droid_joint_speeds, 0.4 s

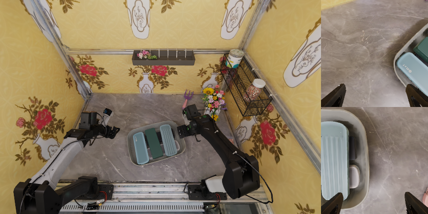R joints 18 79 65 -56 2 4, 290 -216 146, 33 7 -94, 25 -97 1, 89. L joints -6 64 49 -33 14 15, 310 235 173, 62 -30 -72, -43 -90 0, 89. Camera -133 -59 885, 64 1 -77, 0 -100 0

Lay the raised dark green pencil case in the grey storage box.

[0.00, 0.00, 0.00, 0.00, 0.00, 0.00, 0.00, 0.00, 0.00, 0.00, 0.00, 0.00, 0.00, 0.00]
